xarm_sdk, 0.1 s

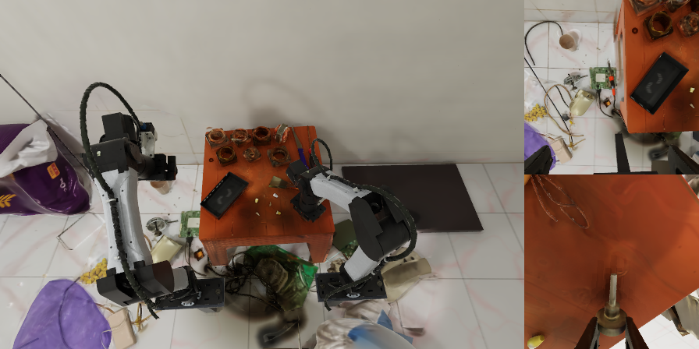R 227 -134 32, -4 0 -100, -75 -66 3, 23. L 274 294 292, 42 -2 -91, -2 -100 1, 93. Camera -145 10 949, 51 0 -86, -4 -100 -2
right.set_servo_cartesian([227.1, -134.5, 31.6, 178.1, 1.5, -49.1])
right.set_gripper_position(212)
left.set_servo_cartesian([274.0, 293.5, 292.4, 179.3, -24.7, -0.8])
left.set_gripper_position(850)

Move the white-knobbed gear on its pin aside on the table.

right.set_servo_cartesian([231.5, -142.2, 33.1, 179.4, 0.7, -51.7])
right.set_gripper_position(147)
left.set_servo_cartesian([274.0, 293.4, 292.5, 179.3, -24.7, -0.8])
